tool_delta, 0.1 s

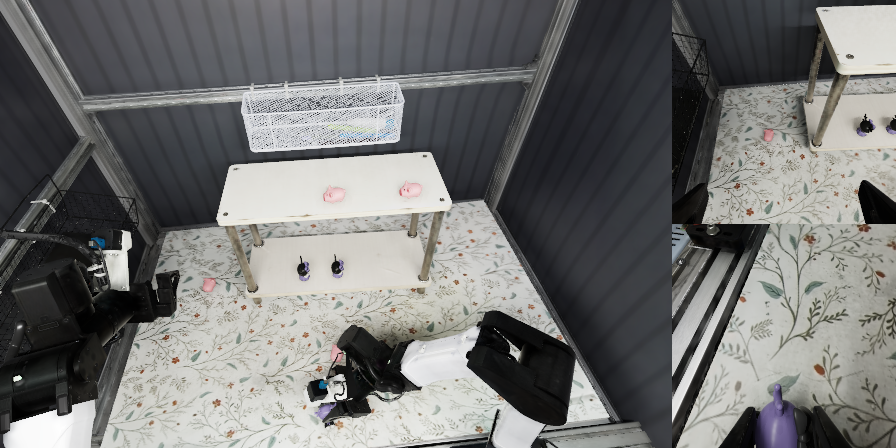R -53 839 245, -71 66 -26, -34 1 94, 37. L -342 499 357, -1 48 88, 100 -1 1, 94. Camera 874, -3 72 69, 100 4 0

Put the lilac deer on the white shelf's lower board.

R501500499500500500491 L500500500500500500500
